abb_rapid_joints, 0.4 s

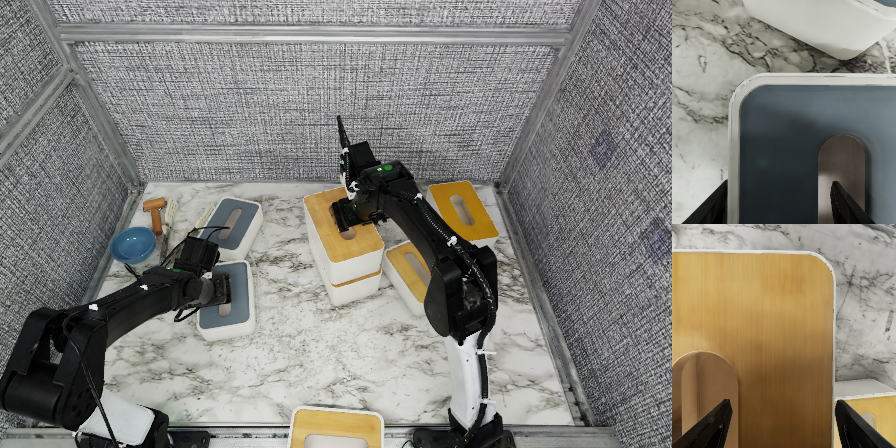R joints 25 121 119 -63 2 4, 460 -97 172, 39 14 -91, 34 -94 0, 76. L joints -14 87 46 -25 -10 -22, 327 253 48, 43 7 -90, 17 -98 1, 68. Camera -137 -43 881, 63 -1 -77, 0 -100 1
T_ROB_R: MoveAbsJ [25.3,121.1,118.7,-63.1,2.1,4.0], vmax, fine, tool0;
T_ROB_R: g_MoveTo 76.4;
T_ROB_L: MoveAbsJ [-13.6,87.1,46.5,-25.0,-9.6,-21.9], vmax, fine, tool0;
T_ROB_L: g_MoveTo 68.2;

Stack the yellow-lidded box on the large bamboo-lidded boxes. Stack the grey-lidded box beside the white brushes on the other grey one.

T_ROB_R: MoveAbsJ [25.3,119.8,126.2,-72.5,2.4,4.1], vmax, fine, tool0;
T_ROB_R: g_MoveTo 76.7;
T_ROB_L: MoveAbsJ [-15.0,81.6,49.8,-36.0,-10.3,-23.1], vmax, fine, tool0;
T_ROB_L: g_MoveTo 68.6;
